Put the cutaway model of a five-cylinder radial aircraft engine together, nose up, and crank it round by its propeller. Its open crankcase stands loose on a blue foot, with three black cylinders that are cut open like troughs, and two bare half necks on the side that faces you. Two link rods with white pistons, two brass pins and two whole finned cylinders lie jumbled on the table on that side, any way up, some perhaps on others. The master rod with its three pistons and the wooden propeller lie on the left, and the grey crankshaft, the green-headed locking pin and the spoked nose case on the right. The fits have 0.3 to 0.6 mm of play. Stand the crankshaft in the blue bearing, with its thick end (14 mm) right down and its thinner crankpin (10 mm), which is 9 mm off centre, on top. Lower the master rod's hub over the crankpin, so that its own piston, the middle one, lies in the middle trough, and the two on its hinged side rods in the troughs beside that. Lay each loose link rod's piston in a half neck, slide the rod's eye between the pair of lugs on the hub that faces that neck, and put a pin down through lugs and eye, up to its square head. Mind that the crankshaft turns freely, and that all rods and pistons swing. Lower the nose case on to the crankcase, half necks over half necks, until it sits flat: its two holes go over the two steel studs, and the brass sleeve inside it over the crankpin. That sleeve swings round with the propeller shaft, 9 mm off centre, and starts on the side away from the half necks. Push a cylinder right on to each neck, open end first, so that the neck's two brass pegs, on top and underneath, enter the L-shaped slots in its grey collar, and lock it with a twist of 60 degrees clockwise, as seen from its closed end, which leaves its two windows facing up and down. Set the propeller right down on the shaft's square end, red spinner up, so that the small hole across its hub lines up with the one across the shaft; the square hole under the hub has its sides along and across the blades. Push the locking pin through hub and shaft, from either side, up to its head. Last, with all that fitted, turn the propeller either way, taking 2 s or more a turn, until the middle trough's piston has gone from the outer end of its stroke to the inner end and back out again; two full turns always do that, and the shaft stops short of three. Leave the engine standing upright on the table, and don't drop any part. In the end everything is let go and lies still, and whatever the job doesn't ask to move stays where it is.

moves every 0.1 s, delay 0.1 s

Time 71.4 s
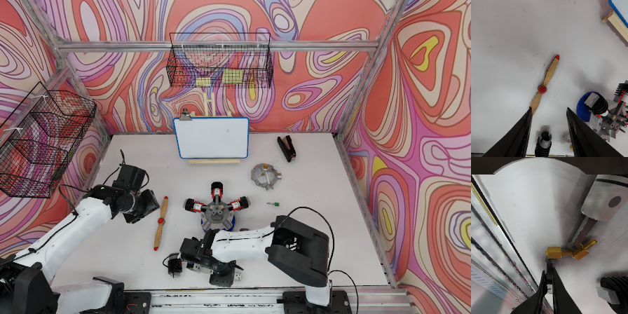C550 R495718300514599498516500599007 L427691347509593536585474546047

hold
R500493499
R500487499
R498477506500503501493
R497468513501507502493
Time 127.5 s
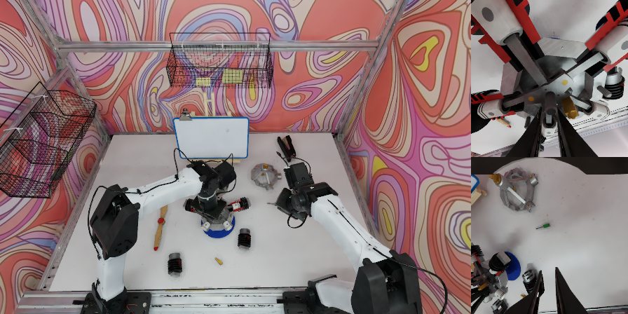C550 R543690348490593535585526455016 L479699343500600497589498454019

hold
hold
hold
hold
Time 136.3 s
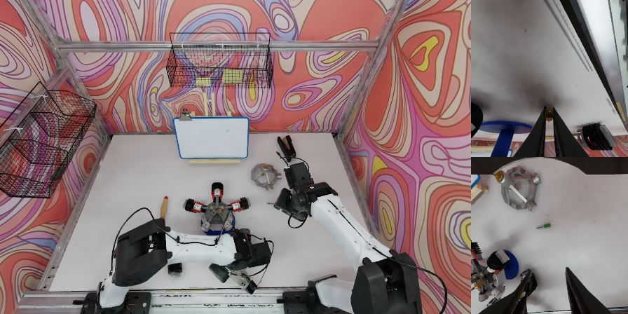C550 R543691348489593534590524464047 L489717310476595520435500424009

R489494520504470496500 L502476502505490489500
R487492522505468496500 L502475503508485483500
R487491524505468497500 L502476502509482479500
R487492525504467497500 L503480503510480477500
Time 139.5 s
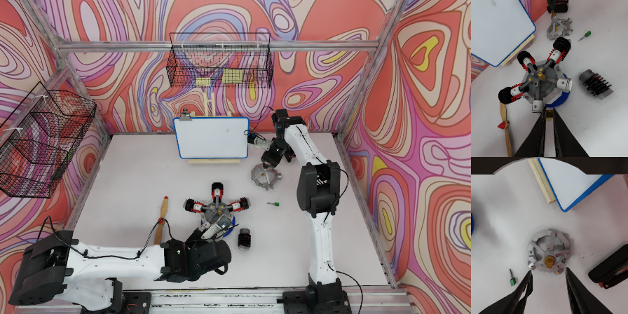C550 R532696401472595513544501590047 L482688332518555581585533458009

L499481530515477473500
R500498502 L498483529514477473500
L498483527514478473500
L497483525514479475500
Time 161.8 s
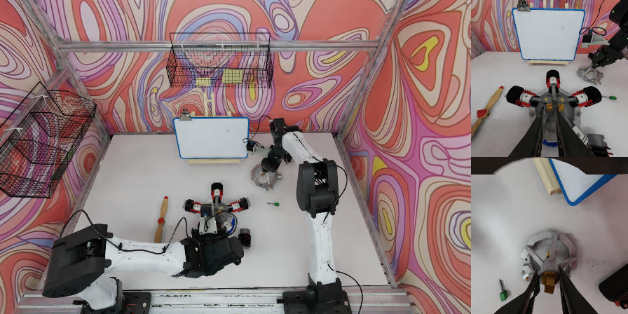C550 R532706401473595513544500590028 L479686339496535594600497506044

R500487500 L473499471487498497528
R498479498500502500490 L468497468486496495507
R495472497501503501490 L465501467485495495500
R492467498502503501490 L466506469485495496500
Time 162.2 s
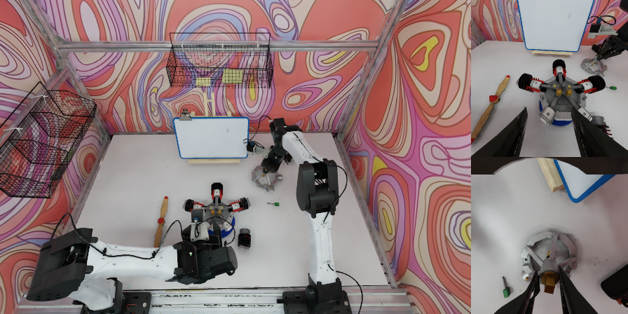C550 R532705399474596510545503589028 L472686330497547588599492508061

R487456494503506502490 L465510469485495497500
R482447492505508502490 L463514469485495498500
R479440489506511502490 L462517468485495499500
R484451493506509503490 L471512477489496500500
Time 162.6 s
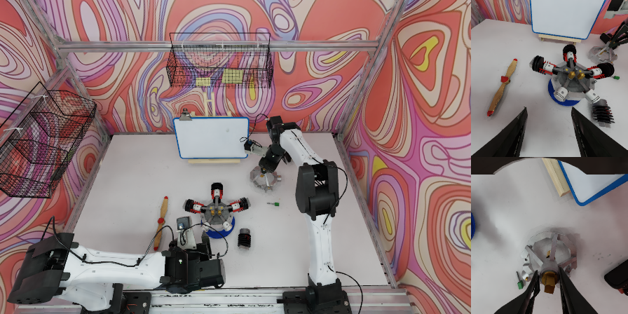C550 R528696395475596511548502587028 L465690321497558581599490511061

R485456491504510503490 L472514479490496500500
R487461489502511502490 L472517479489496499500
R484459486501513501490 L469522474488496499500
R487463491503510501490 L476515481491496499500
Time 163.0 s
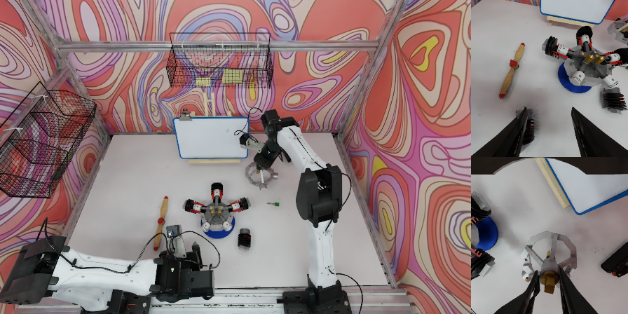C550 R523687390477596513555502583028 L458696315496566575598489515061

R483458490505511502490 L477517481491496499500
R482455489506513503490 L475521479490496499500
R481454487506514503490 L471524476489497499500
R475461481505516503490 L479516483492497499500
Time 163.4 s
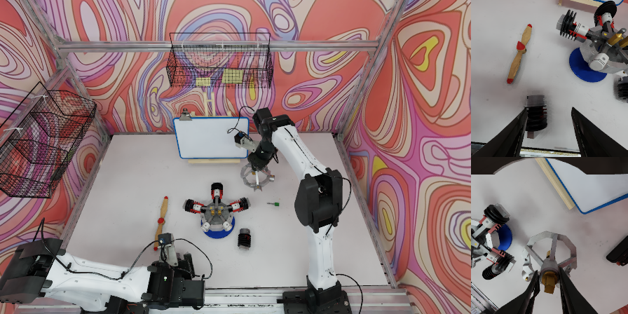C550 R517678383479597515563502577028 L452703308496574567598489519061

R472468477505518503490 L487507491495497499500
R471477475505520502490 L492501497498498500500
R471484475504522502490 L493499498
R470487478505523503490 L493498499
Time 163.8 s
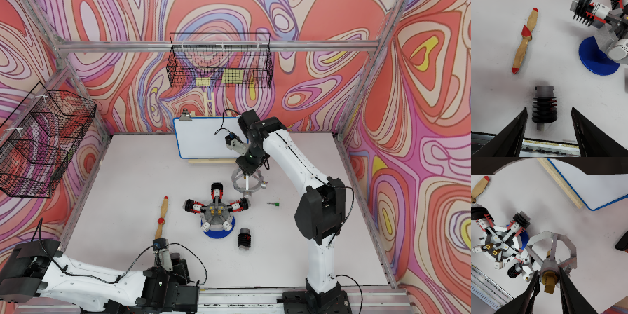C550 R507674370483597517573501568028 L451705306496576565597488521061

R470488481506524503490 L493498499
R480487492507519504490 L493498500
R479488493507519504490 L494499500
R477490491507520504490 L496500500
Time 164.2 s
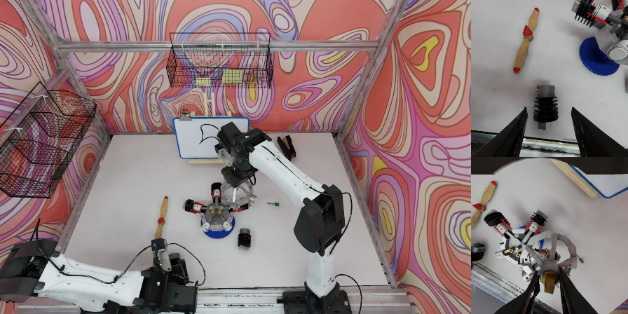C550 R500674362485597518581501558028 L450704306496576565597488521061

R473493485507522503490 L498500500
R477492490507517504490
R477493490507517504490
R480493493507518504490
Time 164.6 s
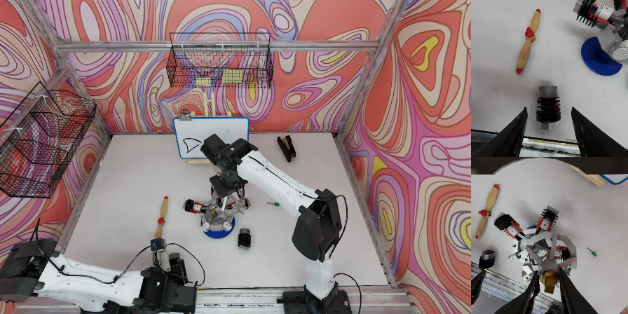C550 R492675354489597520588500547028 L449704306495576565597489521061

R481494494508518504490
R482494495507515504490
R484495497507513504490
R487494502507513504490
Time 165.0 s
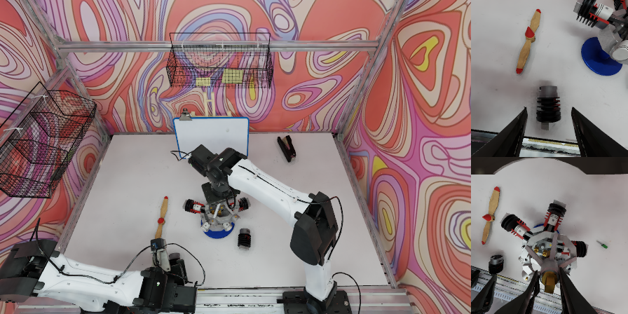C550 R487677348492597522593499535028 L449704306495576565597489521061

R489495504507512503490
R490495505506509503490
R491497506506508502490
R491499507506507502490
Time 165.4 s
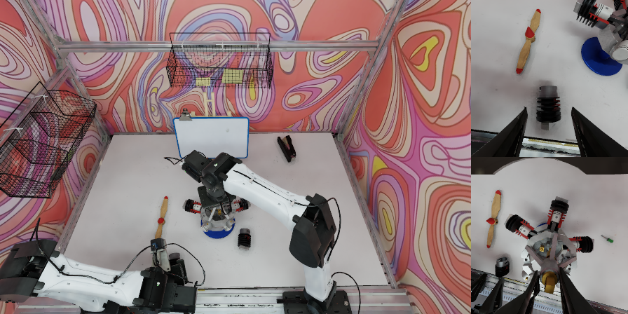C550 R485677346493597524595500530028 L449704306495576565597489521061

R492500508506506502490
R494501509505504501490
R495502511505504501490
R495502512506503502490
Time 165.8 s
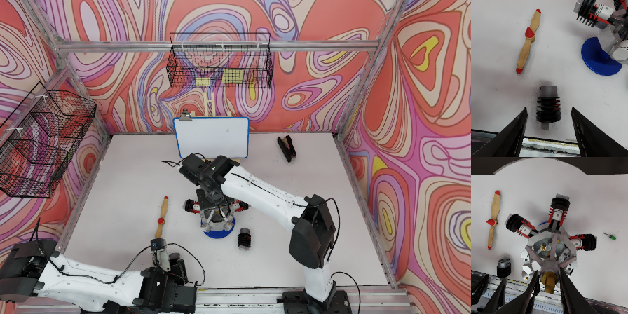C550 R484678345493597524596500527028 L449704306495576565597489521061

R495503512506503501490
R495501512506502502490
R494496512506502502490
R493495512506502502490
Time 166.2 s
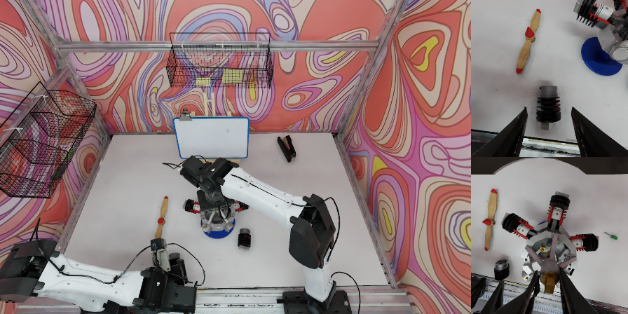C550 R485680345494597524596499527028 L449704306495576565597489521061

R494494512506502502490
R494494512506502502490
R494494512506502502490
R495494510505502502490
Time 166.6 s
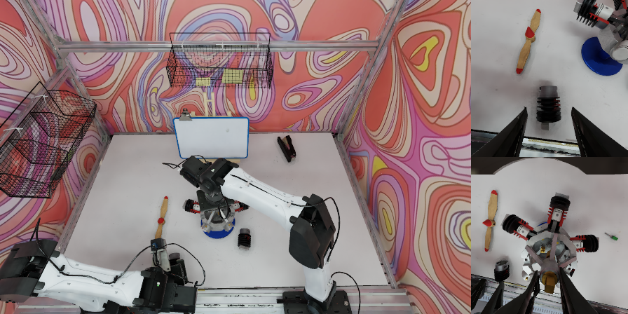C550 R484680346494596526596499526028 L449704306495576565597489521061

R495495508504502502490
R496495506503501502490
R497497504
R498498502
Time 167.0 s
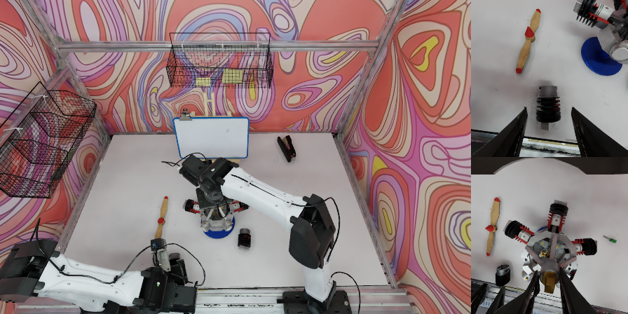C550 R484679348493595529597500525028 L449704306495576565597489521061

hold
hold
hold
hold
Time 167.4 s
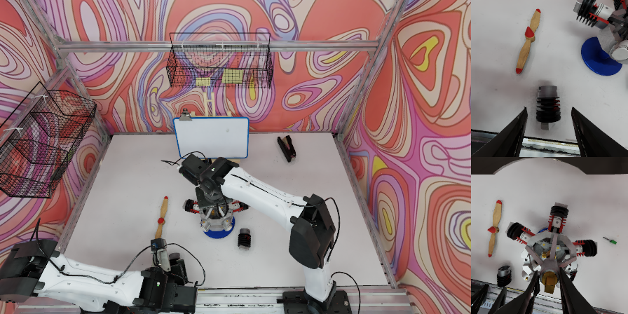C550 R483678348492595530597500525028 L449704306495576565597489521061

hold
R501502501
R501503503
R501504503
R501505502
R501506501
R501507501
R502509501
R502510500
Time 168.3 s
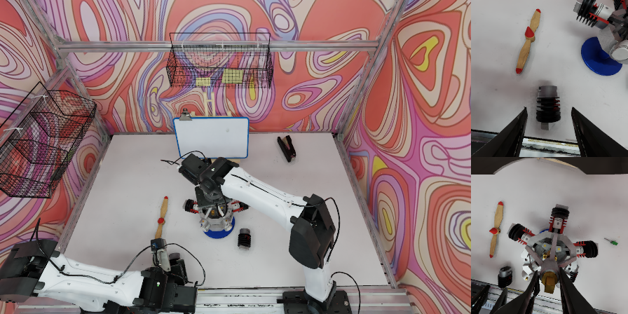C550 R482678349491595531597501525028 L449704306495576565597489521061

R503511499
R504513499
R505514499498501498490
R505513499498501498490
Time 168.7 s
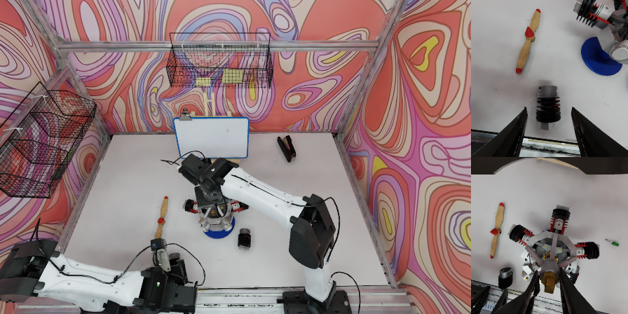C550 R482679349491595531597501525028 L449704306495576565597489521061

R504512499
R504513499
R505514498
R505514498
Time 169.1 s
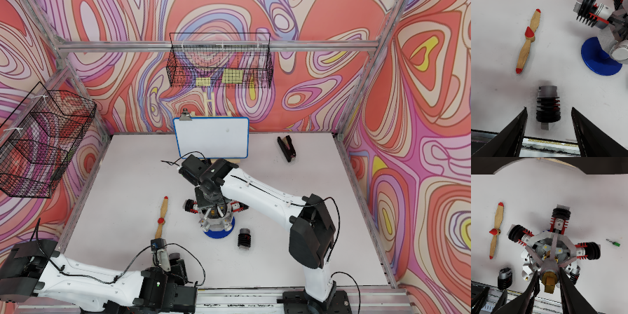C550 R482680349491595531597501525028 L449704306495576565597489521061

R505512498
R504509499
R505509499
R505509499
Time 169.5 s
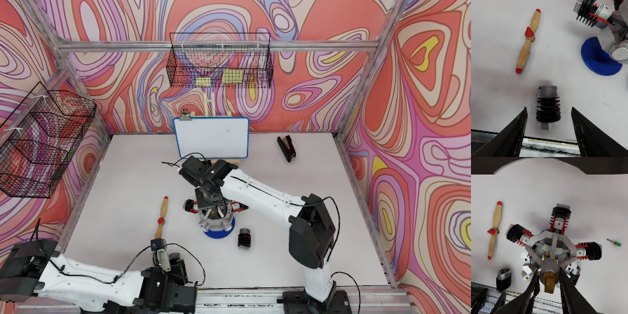C550 R482681349491595531597501525028 L449704306495576565597489521061

R504508498
R504506498
R505506497
R505506497497500498490
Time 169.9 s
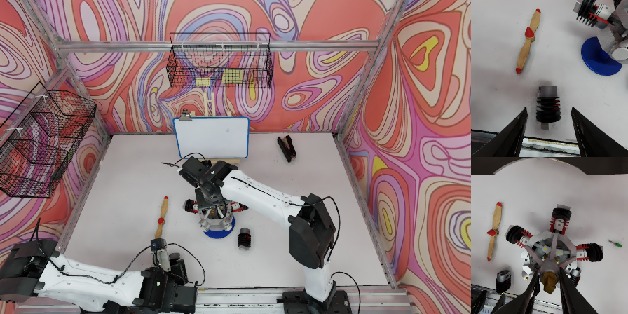C550 R482682349491594532597501525028 L449704306495576565597489521061

R505506496497500498490
R504506497497500498490
R504505497498500498490
R503505497498500498490
R503505497498500498490
R503505497498500498490
R503505497498500498490
R503505498
R503505498
R503505498
R503504497
R503504498
R503502497
R503499497499500499490
R503496497499500500490
R503494497500500501490
R503494497
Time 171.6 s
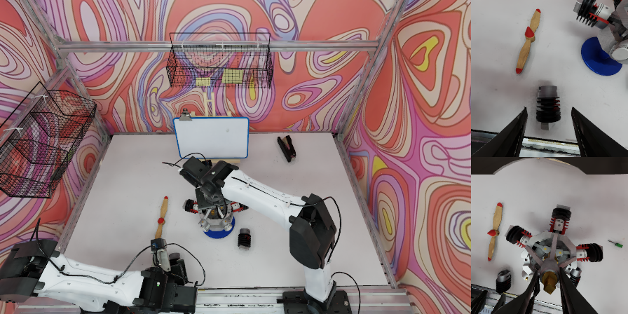C550 R482682349490594531597502525028 L449704306495576565597489521061

R503494497
R502494499
R501494499
R501494499
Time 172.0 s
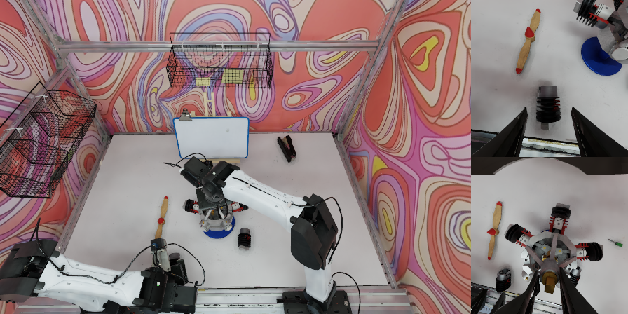C550 R483682349490595531597502524028 L449704306495576565597489521061

R501494499
R501494499
R500494500
R499494501
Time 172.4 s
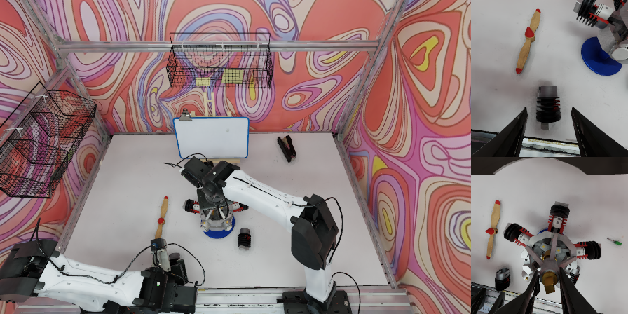C550 R484682348491595530597501524028 L449704306495576565597489521061

R497494501
R497494501
R497494501
R497494501
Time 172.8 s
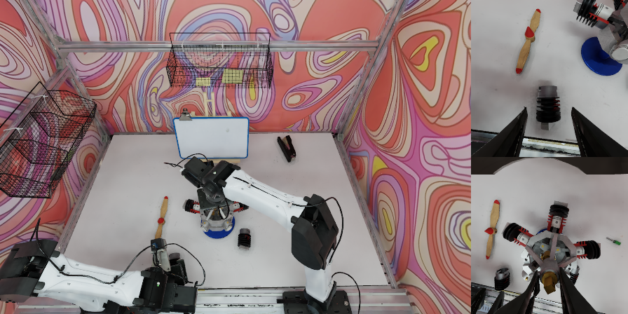C550 R484682348491595530597501524028 L449704306495576565597489521061

R497495502
R497495502
R497495502
R497495502
R497493502
R497492502
R498491502501499501490
R499491503
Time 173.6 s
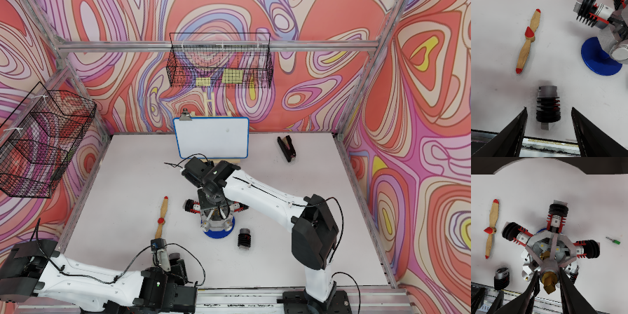C550 R485682348493595529597500524028 L449704306495576565597489521061

R499491504501500500490
R498491505
R497491506501499501490
R496493507
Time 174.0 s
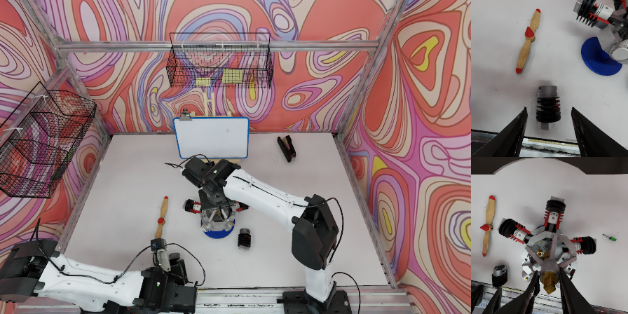C550 R486681347494596528597499524028 L449704306495576565597489521061

R496495507
R495497507
R494498506
R493499506
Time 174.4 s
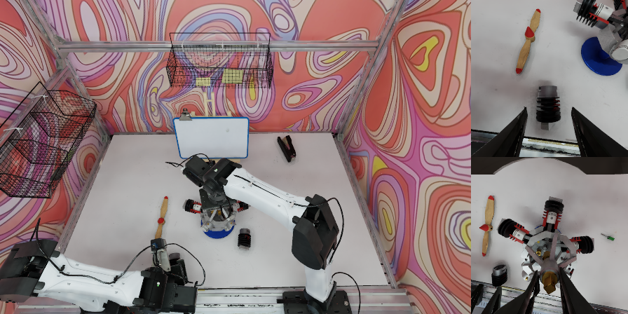C550 R486680347495596528597498524028 L449704306495576565597489521061

R493499506
R494500506
R494500506
R493500506
R493500506
R494500506
R494500506
R495500505
R496501503
R497501501
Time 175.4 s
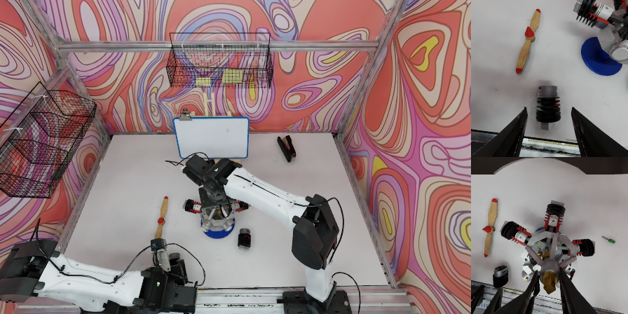C550 R485680348493595529597500525028 L449704306495576565597489521061

R498501501
hold
hold
hold
hold
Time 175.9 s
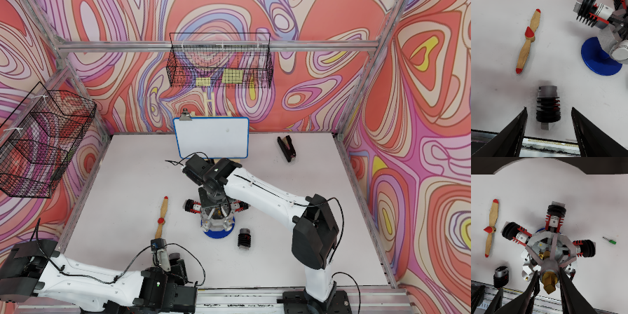C550 R485680349493595529597500525028 L449704306495576565597489521061

hold
hold
hold
hold
